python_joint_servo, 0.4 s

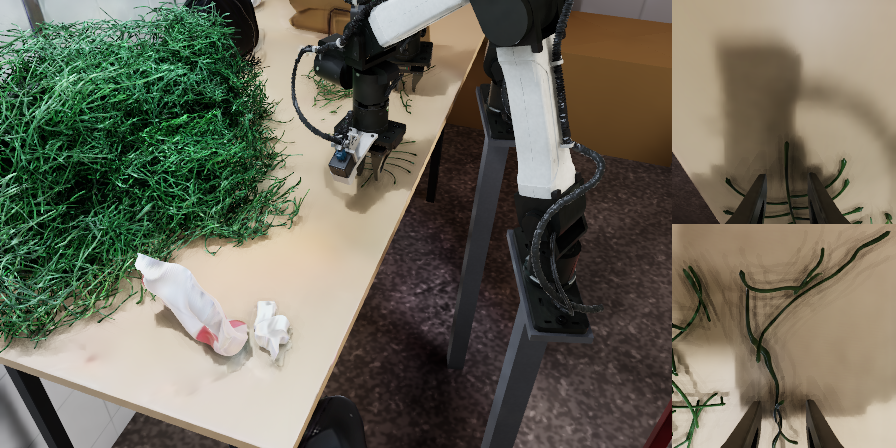R joints -11 84 39 -47 15 88, 190 -310 15, -7 -24 -97, -99 15 4, 31. L joints -41 111 73 -53 0 -107, 258 4 18, -1 0 -100, 91 -41 -1, 29. Camera 258 886 646, 5 -76 -65, -100 -6 0
right.servo_j([-0.186, 1.458, 0.687, -0.828, 0.258, 1.538])
right.gripper.move(0.031)
left.servo_j([-0.719, 1.940, 1.279, -0.919, 0.005, -1.865])
left.gripper.move(0.029)

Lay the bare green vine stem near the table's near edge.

right.servo_j([-0.186, 1.364, 0.840, -1.074, 0.258, 1.538])
right.gripper.move(0.032)
left.servo_j([-0.720, 1.880, 1.409, -1.110, 0.005, -1.866])
left.gripper.move(0.030)
